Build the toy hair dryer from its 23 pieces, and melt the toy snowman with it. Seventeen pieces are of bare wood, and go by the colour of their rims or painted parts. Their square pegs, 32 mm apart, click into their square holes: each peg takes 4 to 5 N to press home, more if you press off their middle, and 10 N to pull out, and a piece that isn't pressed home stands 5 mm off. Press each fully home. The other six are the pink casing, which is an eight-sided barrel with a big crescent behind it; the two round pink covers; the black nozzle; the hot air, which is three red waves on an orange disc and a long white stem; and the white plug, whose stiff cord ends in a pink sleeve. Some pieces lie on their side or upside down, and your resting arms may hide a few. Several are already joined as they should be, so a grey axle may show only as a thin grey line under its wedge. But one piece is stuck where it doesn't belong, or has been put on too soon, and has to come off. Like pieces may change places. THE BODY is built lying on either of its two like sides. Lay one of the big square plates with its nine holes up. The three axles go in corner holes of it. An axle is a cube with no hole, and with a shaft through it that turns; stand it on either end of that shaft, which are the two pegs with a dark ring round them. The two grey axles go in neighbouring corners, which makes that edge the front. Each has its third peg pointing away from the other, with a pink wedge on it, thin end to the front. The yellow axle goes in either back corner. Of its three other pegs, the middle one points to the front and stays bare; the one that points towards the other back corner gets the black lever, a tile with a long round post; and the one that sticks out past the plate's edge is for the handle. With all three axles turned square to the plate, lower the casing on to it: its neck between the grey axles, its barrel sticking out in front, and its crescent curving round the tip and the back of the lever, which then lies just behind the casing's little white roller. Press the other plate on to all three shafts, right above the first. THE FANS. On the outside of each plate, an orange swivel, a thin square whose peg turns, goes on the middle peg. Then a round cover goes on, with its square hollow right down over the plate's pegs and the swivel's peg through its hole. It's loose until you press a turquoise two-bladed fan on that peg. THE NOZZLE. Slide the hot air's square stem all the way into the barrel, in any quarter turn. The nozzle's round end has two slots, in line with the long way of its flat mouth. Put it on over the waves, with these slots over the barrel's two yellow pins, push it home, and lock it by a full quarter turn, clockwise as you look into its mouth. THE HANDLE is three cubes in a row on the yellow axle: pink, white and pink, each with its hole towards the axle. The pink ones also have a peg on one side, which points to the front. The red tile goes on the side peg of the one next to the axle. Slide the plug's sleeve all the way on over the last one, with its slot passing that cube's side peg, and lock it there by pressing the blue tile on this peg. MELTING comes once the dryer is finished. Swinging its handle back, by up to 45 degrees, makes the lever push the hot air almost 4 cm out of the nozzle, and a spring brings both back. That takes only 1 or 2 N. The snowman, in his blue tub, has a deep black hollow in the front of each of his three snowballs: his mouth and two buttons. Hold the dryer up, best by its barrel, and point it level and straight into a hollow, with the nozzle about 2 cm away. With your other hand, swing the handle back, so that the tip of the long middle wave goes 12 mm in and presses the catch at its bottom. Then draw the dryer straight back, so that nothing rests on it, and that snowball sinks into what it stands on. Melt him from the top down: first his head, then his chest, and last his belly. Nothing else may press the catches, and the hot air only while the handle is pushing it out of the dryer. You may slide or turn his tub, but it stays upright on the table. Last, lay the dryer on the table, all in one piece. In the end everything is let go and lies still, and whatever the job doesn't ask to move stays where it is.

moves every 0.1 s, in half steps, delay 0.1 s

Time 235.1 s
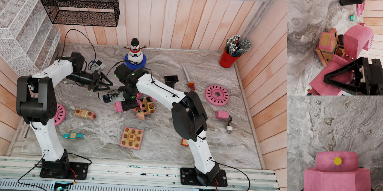C560 R477693350466594499473491596060 L463680369589545493544411492043

R504494499
R502494502
R500494502
R500494500
